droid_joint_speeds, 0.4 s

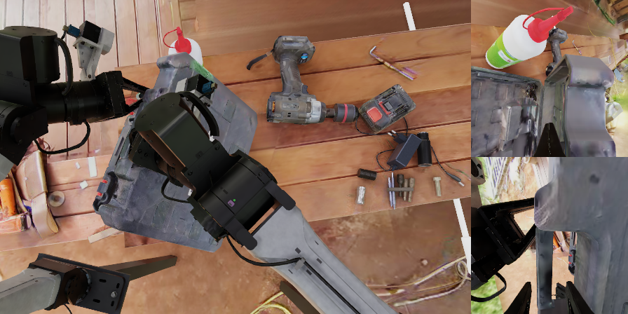R joints 57 115 114 -40 -8 70, 281 172 271, 29 71 -64, -3 -66 -75, 37. L joints -1 80 70 -38 36 -29, 367 203 243, 52 -60 -61, 1 -71 70, 0. Camera 157 -1 769, 25 5 -97, 22 -98 0

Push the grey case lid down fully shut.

[0.00, 0.01, 0.02, -0.03, 0.00, 0.00, 0.61, 0.02, -0.01, -0.02, 0.02, 0.02, 0.00, 1.00]
